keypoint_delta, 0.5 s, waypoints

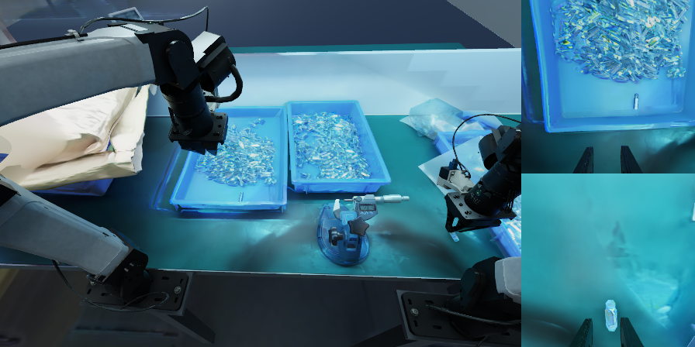R 421 515 266, -1 100 -5, 100 1 4, 23. L -125 370 385, 2 97 25, 100 1 -9, 23. Camera 542, -3 76 65, 100 4 0

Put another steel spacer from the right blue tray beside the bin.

R443423590502502523508500496 L500500500504499499495499500
